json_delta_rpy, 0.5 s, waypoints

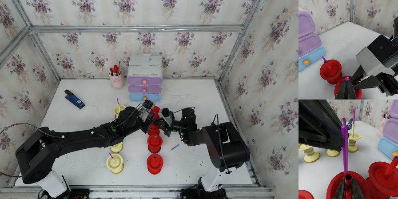R 329 -95 105, 36 90 -25, 93 -37 -1, 11. L 319 -77 180, 65 -66 -38, -71 -70 0, 3. Camera -139 -54 861, 63 -1 -77, -1 -100 1

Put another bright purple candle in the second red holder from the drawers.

{"right": {"position": {"x": 0.4, "y": 0.0, "z": 0.1}, "rotation": {"roll": -0.2, "pitch": 0.6, "yaw": -0.2}, "grip": 0.05}, "left": {"position": {"x": 0.7, "y": -1.2, "z": -5.9}, "rotation": {"roll": 0.3, "pitch": 0.8, "yaw": -0.1}, "grip": 0.00}}
